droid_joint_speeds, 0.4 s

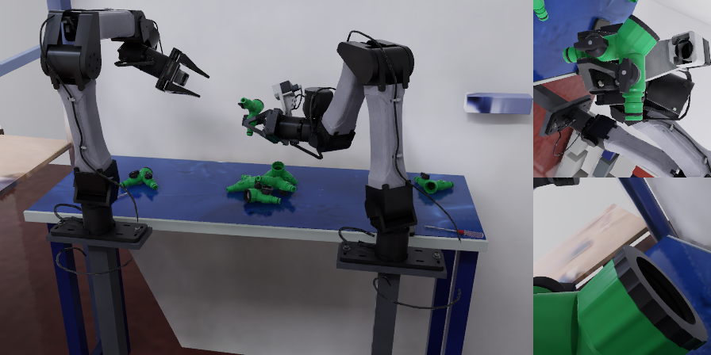R joints 35 101 38 60 -40 30, 294 33 187, 26 97 -4, 80 -23 -55, 21. L joints -2 81 76 -69 64 -39, 265 150 287, 9 -90 -43, 40 -36 84, 48. Camera -1010 -241 610, 91 16 -39, 18 -98 0

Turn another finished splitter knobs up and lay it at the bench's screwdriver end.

[0.00, -0.01, 0.00, 0.00, 0.00, 0.00, 1.00, -0.40, -0.22, -0.44, 1.00, -0.13, -0.96, 0.49]
